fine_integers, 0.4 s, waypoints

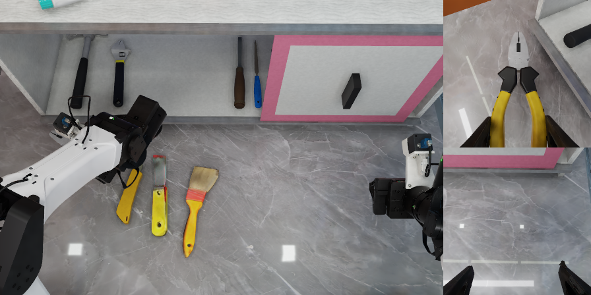R 262 -345 121, 57 0 -82, 0 -100 0, 92. L 345 266 90, 31 59 -74, 89 -45 1, 57. Camera -1 -9 879, 42 1 -91, 0 -100 -1
26173,-34480,12126,-29975,-61,-9378,9233,34543,26571,9017,-22428,-13873,-8692,5703

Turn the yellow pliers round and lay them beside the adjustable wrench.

26168,-34472,12153,-29971,-55,-9374,9286,34456,26708,9713,-22275,-13917,-8738,3853
